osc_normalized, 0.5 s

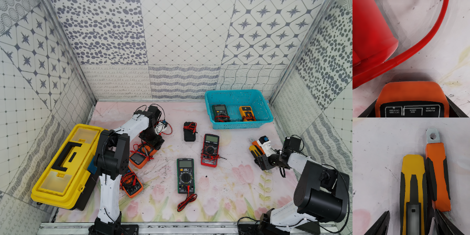R 321 -387 26, 48 18 -86, 37 -93 1, 62. L 409 172 27, 5 -6 -100, -64 -77 1, 76. Camera -104 56 889, 63 -1 -78, -1 -100 1

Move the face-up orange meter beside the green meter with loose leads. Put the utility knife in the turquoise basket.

[0.019, 0.005, -0.028, -0.002, -0.011, 0.003, 0.55, 0.000, 0.000, -0.002, 0.002, -0.007, 0.002, 0.23]
